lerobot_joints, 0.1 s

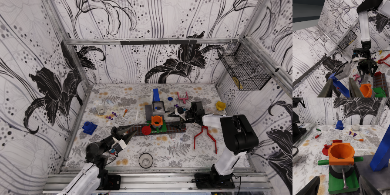R joints 10 103 48 4 -71 -49, 319 -90 128, 4 97 -24, 100 -4 -1, 66. L joints -18 41 5 62 45 26, 175 121 298, 38 -87 30, -53 -47 -70, 27. Camera -129 58 897, 64 0 -77, -1 -100 -1
{"right_j1.pos": 10.1, "right_j2.pos": 102.5, "right_j3.pos": 48.1, "right_j4.pos": 4.3, "right_j5.pos": -71.3, "right_j6.pos": -48.5, "right_grip.pos": 72, "left_j1.pos": -17.6, "left_j2.pos": 40.7, "left_j3.pos": 5.2, "left_j4.pos": 62.3, "left_j5.pos": 44.9, "left_j6.pos": 25.9, "left_grip.pos": 29}

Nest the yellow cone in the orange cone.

{"right_j1.pos": 7.3, "right_j2.pos": 99.0, "right_j3.pos": 45.2, "right_j4.pos": 5.5, "right_j5.pos": -65.9, "right_j6.pos": -45.1, "right_grip.pos": 74, "left_j1.pos": -17.6, "left_j2.pos": 40.7, "left_j3.pos": 5.2, "left_j4.pos": 62.3, "left_j5.pos": 44.9, "left_j6.pos": 25.9, "left_grip.pos": 31}
